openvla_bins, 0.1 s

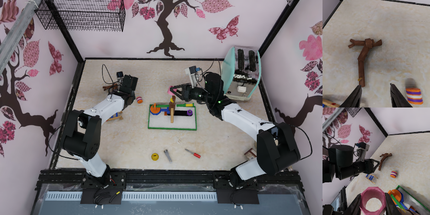R 60 -84 831, -88 -23 41, 46 -24 85, 35. L -206 -78 974, -31 -21 93, 94 -23 26, 43. Camera 918, 0 -49 -87

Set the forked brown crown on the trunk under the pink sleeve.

128 129 128 134 131 125 0 122 128 134 125 124 125 115
